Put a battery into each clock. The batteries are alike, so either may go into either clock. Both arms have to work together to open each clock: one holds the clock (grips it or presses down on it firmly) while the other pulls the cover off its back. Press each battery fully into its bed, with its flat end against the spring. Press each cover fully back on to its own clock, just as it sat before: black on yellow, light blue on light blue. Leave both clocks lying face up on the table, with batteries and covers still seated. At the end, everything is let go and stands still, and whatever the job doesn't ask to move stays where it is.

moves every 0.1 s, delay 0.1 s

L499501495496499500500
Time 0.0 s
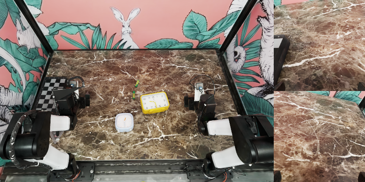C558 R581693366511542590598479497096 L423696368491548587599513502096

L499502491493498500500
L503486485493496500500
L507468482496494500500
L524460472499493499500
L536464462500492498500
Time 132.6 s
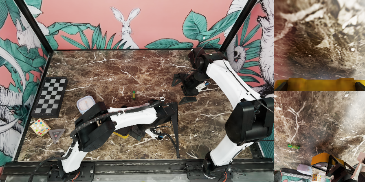C558 R548672351458591498522508403096 L499701321463591517455498411087

L502510504503504501490
L501515503502503501490
L499514501502503502490
L498511501501503502490
L499506501502503502490
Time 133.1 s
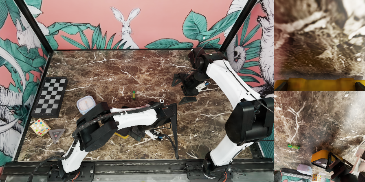C558 R548672351458591497522508403096 L499705322462591518454499411087

L500502502502503501490
L500501502502503501514
L500501501501502501510
L499501501501502502508
hold
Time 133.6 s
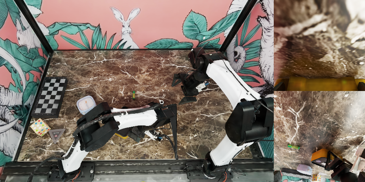C558 R548672351458591497522508403096 L499706322462591520453500412095

hold
hold
hold
hold
hold
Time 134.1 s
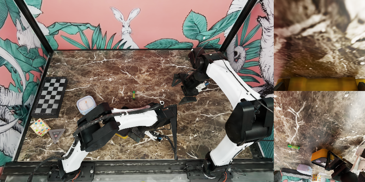C558 R548672351458591497522508403096 L499706322462590521452500412095

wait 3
L501499498500501500500
L502498495499502501500
L505489491
L508481489499502501500
L511467491499499500500
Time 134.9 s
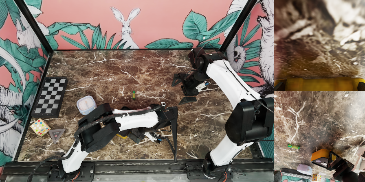C558 R548672351458591498522508403096 L499705320460589521450498414095

L511459493499497500500
L509464497499496499500
L506474498500496498500
L502488497499496499500
L501494496499497499500
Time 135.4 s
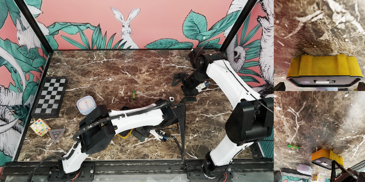C558 R548672351458591498522508403096 L504693320462590522449499414095

L499494496498487496494
L497493495497477494494
L496488501499460489480
L495485507500447485483
L494484515502436483479
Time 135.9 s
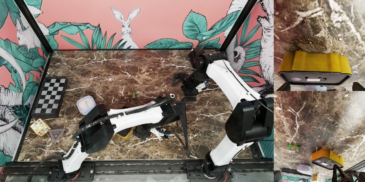C558 R548672351458591498522508403096 L503691318462591513468500405078

L496484517502432482487
L500483518503430483482
L503481518503430483488
L504481520502429484485
L503481521501428484490
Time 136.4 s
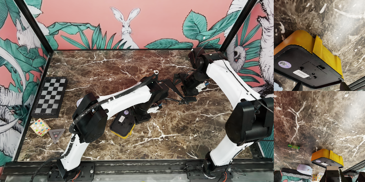C558 R548672351458591498522508403096 L498690327474596489546502411048

L504480523500428485479
L505479525500428485483
R494504501502496496490 L504480525498429486492
R487508501505493492490 L503483526495429487500
R464516492507484487463 L503485527492430488500
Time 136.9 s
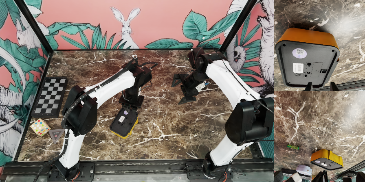C558 R547672350460592497525508403089 L495688336499597475597495477024

R447522484508478484468 L503487528491430488500
R434527476509472482460 L502488529488431489500
R430531475509471481467 L501488530487432488500
R431536476510471480470 L498492529487436490500
R429535479512471482486 L493497526486440492500
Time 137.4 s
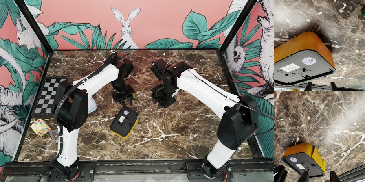C558 R521679337480598494562508422022 L491690345527592471581494558024

R429530479513472487495 L495499518491459494500
R429528478512474490500 L498500512496476496500
R454526489509484494500 L503494508501488496500
R477525500505492496500 L505490507503493495500
R497517508503498497500 L505489507503495495500
